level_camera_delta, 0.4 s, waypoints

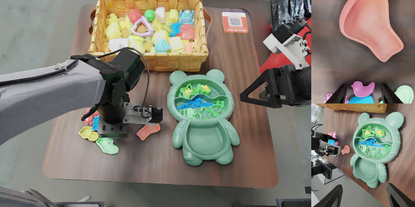R 205 403 198, -59 80 15, 80 54 26, 71. L -100 559 186, -1 100 -1, 1 -1 -100, 55. Camera 573, 0 91 41, 100 0 0

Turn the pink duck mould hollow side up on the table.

R500500500500500500499 L501503499500501499490
